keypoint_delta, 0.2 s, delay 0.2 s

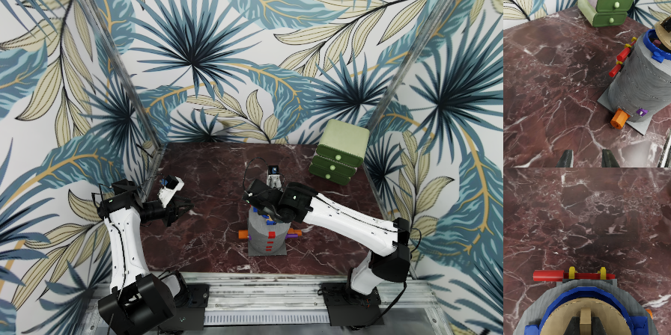R 77 631 353, -3 78 63, 100 0 4, 7. L -202 637 335, 73 50 46, 61 -19 -77, 20. Camera 890, 1 79 61, 100 -2 0

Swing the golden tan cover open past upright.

R499510474507462539498462538 L500500500503499496497501503
